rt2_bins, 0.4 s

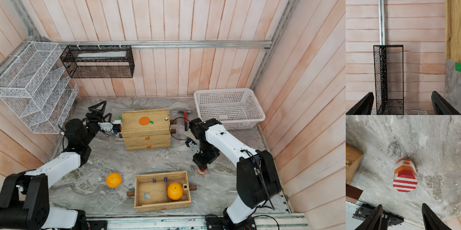R 229 -220 98, -14 -11 -98, 67 -74 -2, 57. L 437 226 251, 93 -36 -1, 0 1 -100, 77. Camera -119 -62 882, 63 -1 -77, -2 -100 0

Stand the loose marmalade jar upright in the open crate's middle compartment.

0 126 127 128 132 123 130 102 128 128 128 128 128 128 43
